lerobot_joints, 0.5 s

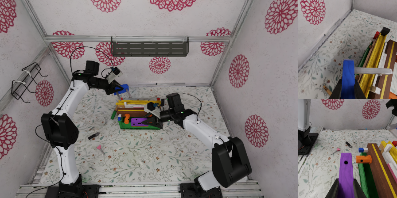R joints 23 88 61 -17 -59 -38, 286 -28 227, 3 94 -35, 100 -3 0, 22. L joints -8 121 120 -54 43 39, 490 109 260, 33 -74 -59, -90 -43 4, 18. Camera -117 -51 881, 64 0 -77, -1 -100 -1
{"right_j1.pos": 22.6, "right_j2.pos": 87.6, "right_j3.pos": 61.5, "right_j4.pos": -16.8, "right_j5.pos": -58.6, "right_j6.pos": -37.6, "right_grip.pos": 24, "left_j1.pos": -8.5, "left_j2.pos": 120.6, "left_j3.pos": 120.4, "left_j4.pos": -53.8, "left_j5.pos": 43.3, "left_j6.pos": 39.1, "left_grip.pos": 20}

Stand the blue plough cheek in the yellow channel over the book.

{"right_j1.pos": 22.6, "right_j2.pos": 87.6, "right_j3.pos": 61.5, "right_j4.pos": -16.8, "right_j5.pos": -58.6, "right_j6.pos": -37.6, "right_grip.pos": 0, "left_j1.pos": -12.7, "left_j2.pos": 123.8, "left_j3.pos": 123.1, "left_j4.pos": -59.6, "left_j5.pos": 55.0, "left_j6.pos": 48.7, "left_grip.pos": 0}
